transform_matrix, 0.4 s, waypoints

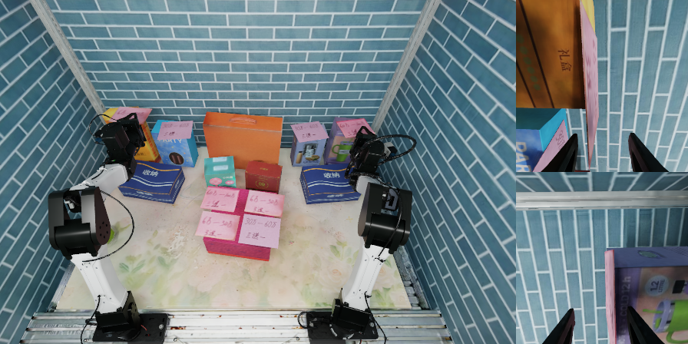R 592 -459 239, 98 -22 -2, -2 1 -100, 49. L 608 380 287, 99 11 -5, 4 1 100, 50. Camera -121 -52 874, 64 -1 -77, -1 -100 1
right matrix: -0.217 -0.021 0.976 0.592 -0.976 0.007 -0.216 -0.459 -0.002 -1.000 -0.022 0.239; gripper: 0.049
left matrix: -0.107 0.045 0.993 0.608 0.994 0.011 0.107 0.380 -0.006 0.999 -0.046 0.287; gripper: 0.050

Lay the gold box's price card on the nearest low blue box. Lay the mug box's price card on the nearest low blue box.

right matrix: -0.214 -0.025 0.977 0.593 -0.977 0.011 -0.214 -0.459 -0.006 -1.000 -0.027 0.237
left matrix: -0.099 0.041 0.994 0.609 0.995 0.000 0.099 0.378 0.004 0.999 -0.041 0.283
